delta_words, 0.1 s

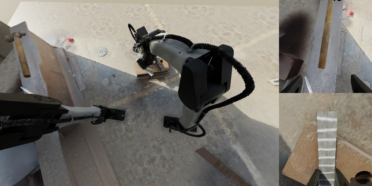R 2 506 298, -15 98 13, 76 3 65, 25. L -556 221 165, -41 77 49, 79 3 61, 77. Camera 565, -6 98 21, 100 6 0

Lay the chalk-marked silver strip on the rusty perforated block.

R right 10 down 2 away 7 tipaway 1 cw 1 tipright 1 close 25 L right 9 down 12 near 3 tipnear 1 tipright 4 open 1
